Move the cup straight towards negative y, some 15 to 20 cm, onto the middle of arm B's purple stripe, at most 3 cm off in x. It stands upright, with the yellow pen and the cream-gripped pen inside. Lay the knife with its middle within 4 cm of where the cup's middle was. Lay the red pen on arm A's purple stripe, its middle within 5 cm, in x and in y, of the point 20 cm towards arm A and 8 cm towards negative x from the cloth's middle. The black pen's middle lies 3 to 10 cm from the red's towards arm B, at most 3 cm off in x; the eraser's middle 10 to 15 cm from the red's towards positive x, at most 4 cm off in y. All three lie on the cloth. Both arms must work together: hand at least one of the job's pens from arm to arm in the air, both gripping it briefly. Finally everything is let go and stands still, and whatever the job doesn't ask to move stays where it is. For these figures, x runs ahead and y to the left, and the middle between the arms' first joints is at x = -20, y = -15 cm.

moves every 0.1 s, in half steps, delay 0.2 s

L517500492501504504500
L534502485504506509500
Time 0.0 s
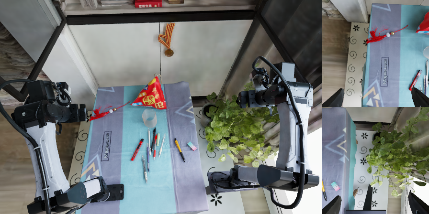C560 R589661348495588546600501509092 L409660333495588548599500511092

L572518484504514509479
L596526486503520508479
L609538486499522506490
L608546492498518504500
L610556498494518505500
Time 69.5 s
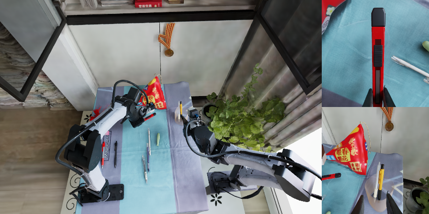C560 R526694348467525591594500535029 L469721354519597512547502412013

L494564492493512500490
L490554483490508500490
L490548480490506500490
L489540478490504500490
L491532477490502500490
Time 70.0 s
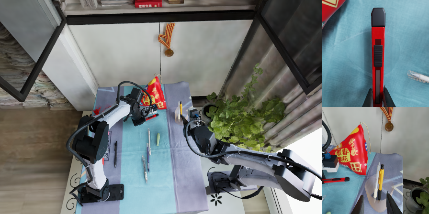C560 R526693348467525591594500535029 L470730358521597512539503408013

L491524477493502500490
L490522480493502500490
L489520478490502500521
L489518478491502502521
L491516482493502500516
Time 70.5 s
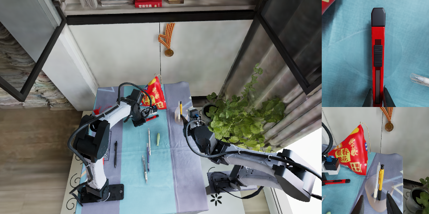C560 R526693348467525591594500535029 L470732358521597512539503408017

L494512485494502499500
L497506492
L498502497
L502486503504500499500
L503470508508500497500
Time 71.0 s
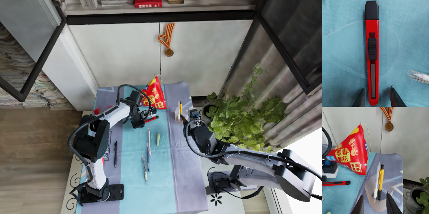C560 R526693348467525591594500535029 L469734356521597509538500407033

L504434505504500499500
L502398503503500500500
L507360520510500497500
L513336535520500493500
L512356533521500492500
L510386527520500493500
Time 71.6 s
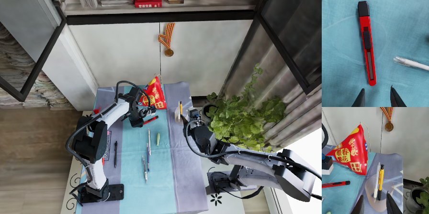C560 R526693348467525591594500535029 L468721353519598502538495408033

L507426520515500496500
L506448515512500496500
L505456514512498496500
L504460512512498496500
L505460514512500496500
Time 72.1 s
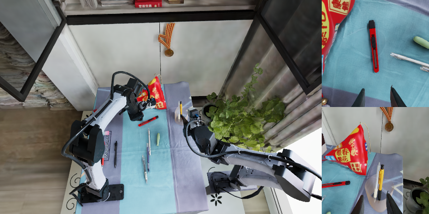C560 R526693348467525591594500535029 L469712355520598505538497407033

L504460512512500496500
L503464510510500497500
L502474506509500498500
L501488504
hold
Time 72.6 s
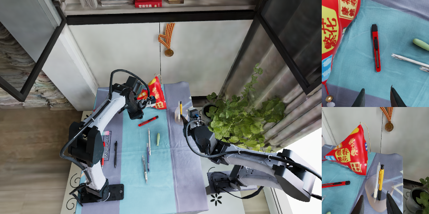C560 R526693348467525591594500535029 L469707356522597510538501407033

hold
hold
hold
hold
hold
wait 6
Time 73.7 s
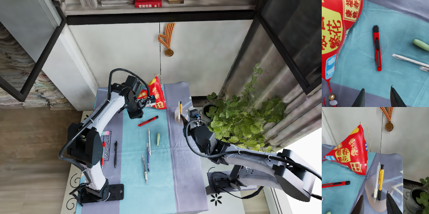C560 R526693348467525591594500535029 L469706356521597510538501407033

hold
hold
hold
hold
hold
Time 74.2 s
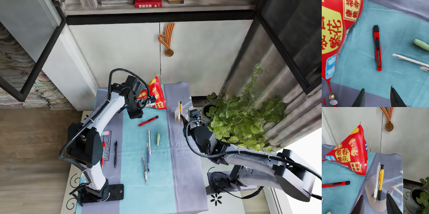C560 R526693348467525591594500535029 L469706356521597510538501407033

done
